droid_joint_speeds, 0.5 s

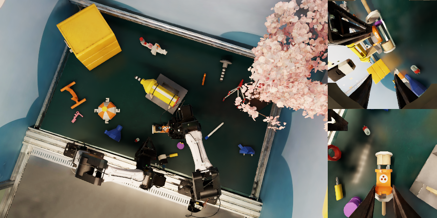R joints 29 102 67 -48 -28 -76, 253 -70 61, -15 47 -87, 95 30 0, 35. L joints -87 113 73 -68 -60 8, 159 11 101, 86 19 -47, -50 37 -78, 50. Camera 173 -67 1404, 12 4 -99, 30 -95 0

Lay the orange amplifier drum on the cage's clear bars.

[0.00, 0.03, -0.06, 0.10, 0.00, 0.00, 1.00, 0.00, 0.00, 0.00, 0.01, 0.00, 0.00, 0.44]
